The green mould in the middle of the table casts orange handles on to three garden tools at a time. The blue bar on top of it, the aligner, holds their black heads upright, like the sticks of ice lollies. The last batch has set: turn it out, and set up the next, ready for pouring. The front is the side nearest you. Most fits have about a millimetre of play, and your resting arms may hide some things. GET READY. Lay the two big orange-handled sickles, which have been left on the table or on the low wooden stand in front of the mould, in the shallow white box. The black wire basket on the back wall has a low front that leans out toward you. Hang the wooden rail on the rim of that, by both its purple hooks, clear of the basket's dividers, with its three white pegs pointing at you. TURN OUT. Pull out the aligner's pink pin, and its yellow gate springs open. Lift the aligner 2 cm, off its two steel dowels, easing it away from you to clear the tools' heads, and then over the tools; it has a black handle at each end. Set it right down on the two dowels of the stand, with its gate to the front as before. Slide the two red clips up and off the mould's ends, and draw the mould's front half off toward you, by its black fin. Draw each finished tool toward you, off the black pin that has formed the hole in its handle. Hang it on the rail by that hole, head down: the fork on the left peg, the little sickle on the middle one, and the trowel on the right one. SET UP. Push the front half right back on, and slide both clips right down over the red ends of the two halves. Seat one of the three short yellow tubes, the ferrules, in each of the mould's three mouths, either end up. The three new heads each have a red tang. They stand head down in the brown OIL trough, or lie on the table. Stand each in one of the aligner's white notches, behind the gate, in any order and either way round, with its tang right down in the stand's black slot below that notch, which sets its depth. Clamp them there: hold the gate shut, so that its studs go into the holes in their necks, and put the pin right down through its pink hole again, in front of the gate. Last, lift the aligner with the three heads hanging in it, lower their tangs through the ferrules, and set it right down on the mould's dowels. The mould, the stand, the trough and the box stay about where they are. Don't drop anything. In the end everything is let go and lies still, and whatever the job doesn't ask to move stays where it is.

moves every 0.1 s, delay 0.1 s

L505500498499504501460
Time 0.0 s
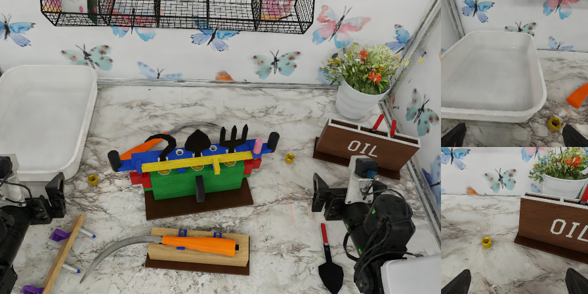C553 R578651348495527596600499506096 L422647341493528596600498507097

L511500496497508503460
L520499492495515505471
L527498490494520508491
L531500488493524509495
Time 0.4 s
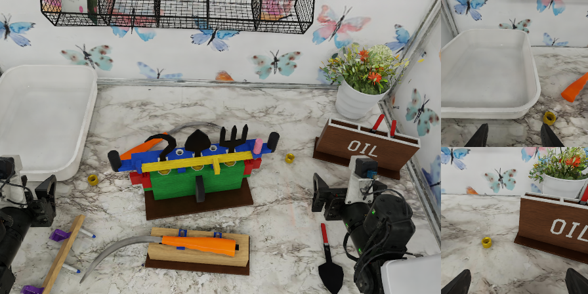C553 R578651348495527596600499506096 L425647339499530595600500501051

L533503488492526510500
L535503489491527510500
L536501489491527510500
L536500487492527510500
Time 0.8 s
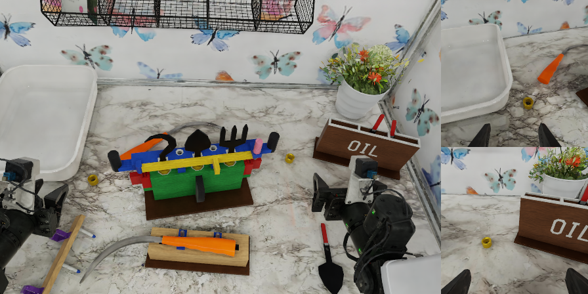C553 R578651348495527596600499506096 L433647336517538591597507479049

L536501486492528509500
L536503484491528509500
L536502484491528509500
L537500483492528509500
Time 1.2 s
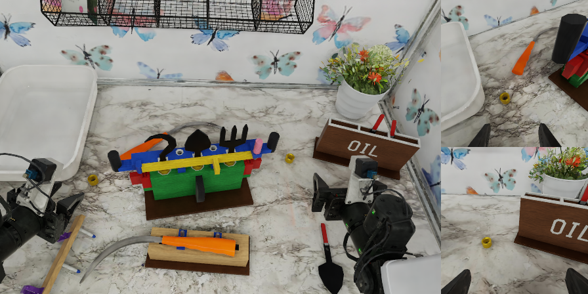C553 R578651348495527596600499506096 L443647333535547581589512455049

L535499482492528509500
L534499482492527509500
L534500482492527509500
L534503481491527509500
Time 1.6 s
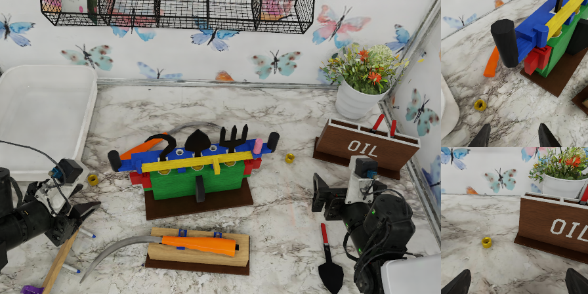C553 R578651348495527596600499506096 L453646329549556567573515434049

L532504479491527508500
L531503479491527508500
L531502479491527508500
L532501479491527508500
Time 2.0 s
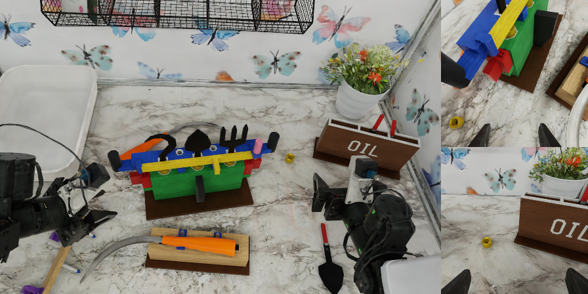C553 R578651348495527596600499506096 L462647325557566549553515417049

L531501478490527508500
L529501477490526507500
L529501477490526507500
L519501480492519505500
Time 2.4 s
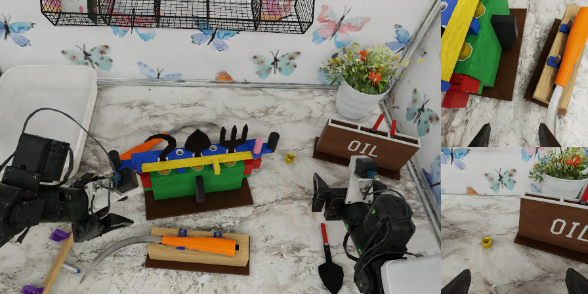C553 R578651348495527596600499506096 L471647322561574528530512405049

L518500481492518504500
L516500481492517504500
L518499483492517504500
L514498485494513502500
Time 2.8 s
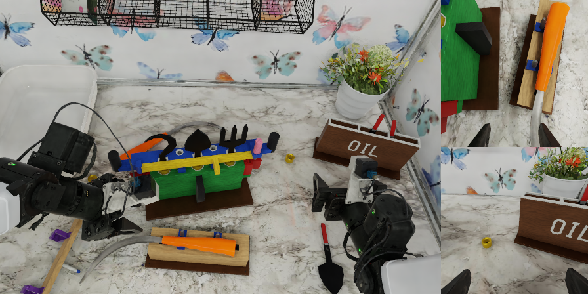C553 R578651348495527596600499506096 L477648319559579514513508401049

L510498486494511501500
L509499487494510501500
L512498488494510501500
L512498488494511501500
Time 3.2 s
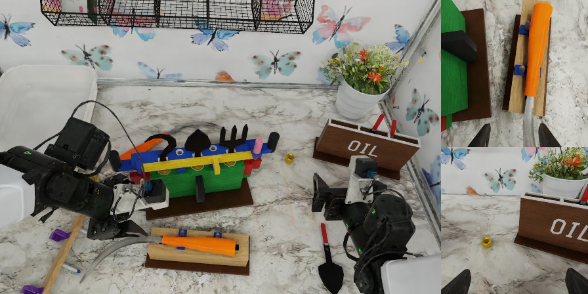C553 R578651348495527596600499506096 L480648317557582506503505400049

L511497488494510501500
L511497488494510501500
L508498489495508501500
L506498490495506500500
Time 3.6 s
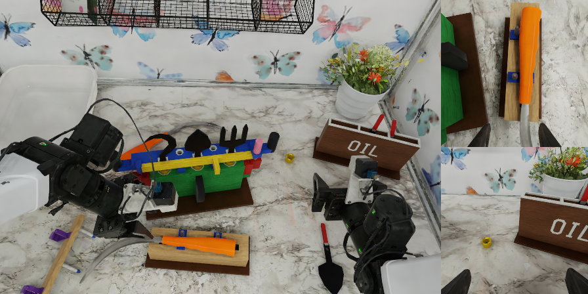C553 R578651348495527596600499506096 L483648315556583499495502400049

L503499491496504499500
L503498493496503499500
L503498494497503499500
L503498494497502499500
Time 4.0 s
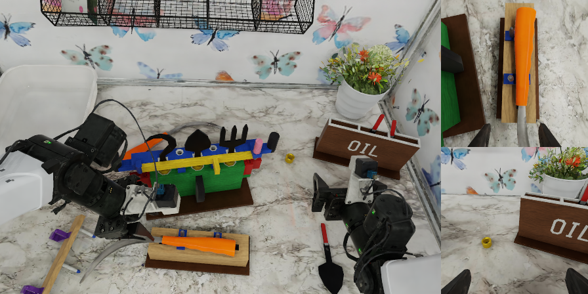C553 R578651348495527596600499506096 L483648314555584497493501400049

L503498494497502499500
L503498494497502499500
L503498494497502499500
L503498494497502499500
L503498494497502499500
L503498495497502499500
L503498496497502498500
L502498498
L501499498
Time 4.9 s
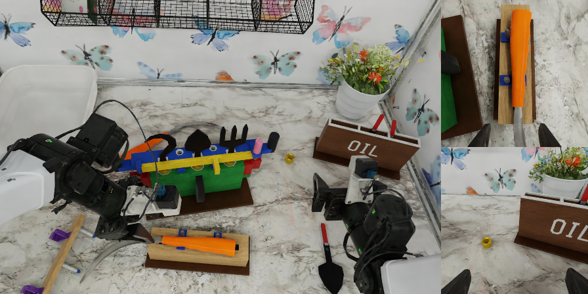C553 R578651348495527596600499506096 L484647313555583495492500400049

hold
hold
hold
L506506499
L511514498
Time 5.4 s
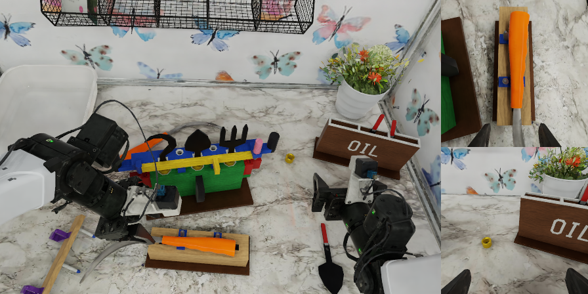C553 R578651348495527596600499506096 L484647313556583494491499400049

L514519497500500498500
L514522496
L511520498
L508513501
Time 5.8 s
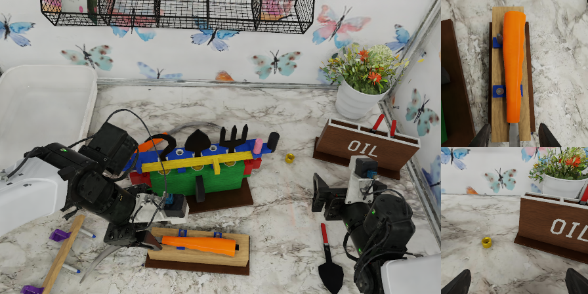C553 R578651348495527596600499506096 L487652312556582493488499401049

L507511501500498498500
L505511500
L505513498
L506513497
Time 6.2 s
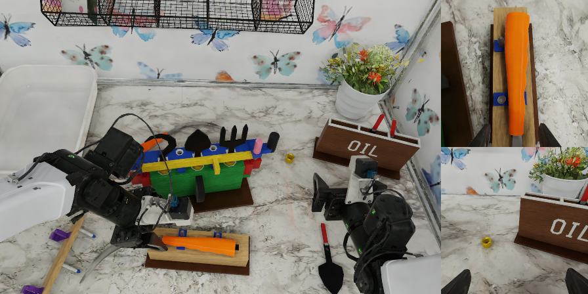C553 R578651348495527596600499506096 L489654312557582494489501401049

L506513497
L506512497
L503510498
L501508498
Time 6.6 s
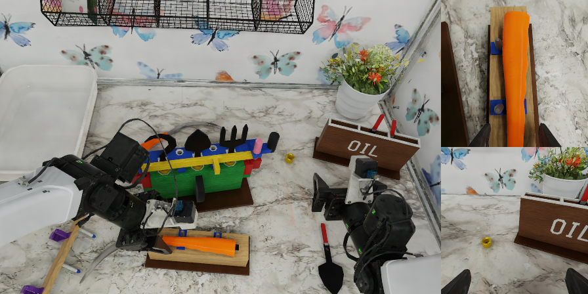C553 R578651348495527596600499506096 L491656312558581494488500401049

L500506499
L499506498
L499506498
L499506497
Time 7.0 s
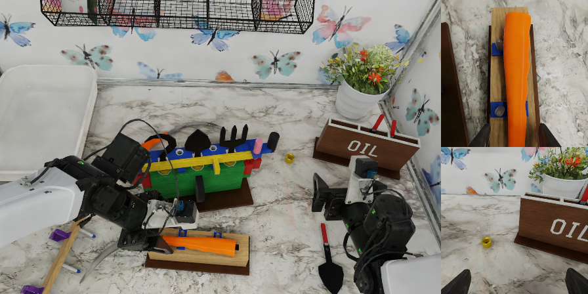C553 R578651348495527596600499506096 L492657312558581494489501401049

L499506497
L499506497
L499506497
L499507497
L499505498
L500503500
hold
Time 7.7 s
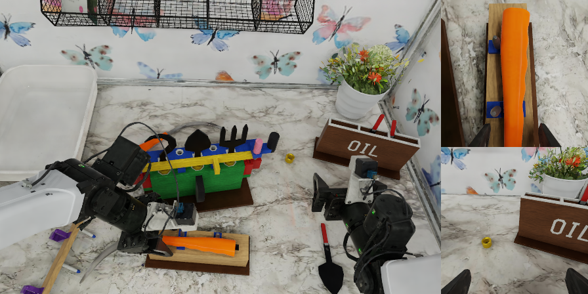C553 R578651348495527596600499506096 L492658311558581493489500401049

L500502500
hold
hold
L499502500
L499502500
L499502500
L499502500
L499502500
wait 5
L500500500500501500460
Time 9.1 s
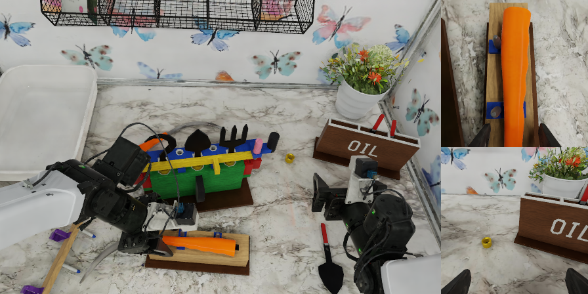C553 R578651348495527596600499506096 L492658311558581494490499401049

L500500500500501500460
L500500500500501500471
L500500500500501500485
L500500500500501500486
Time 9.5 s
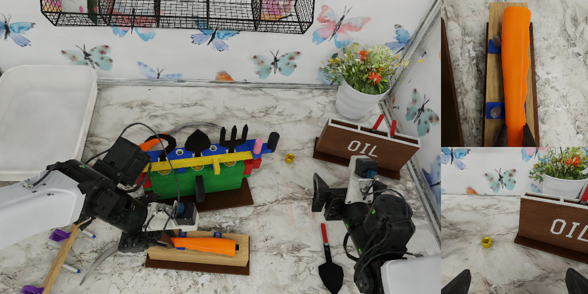C553 R578651348495527596600499506096 L492658311558581493490499401015

L500499500500500500486
L500500500
hold
L500485500
L500471500
L499452501
L500437502
L498424502503499498490
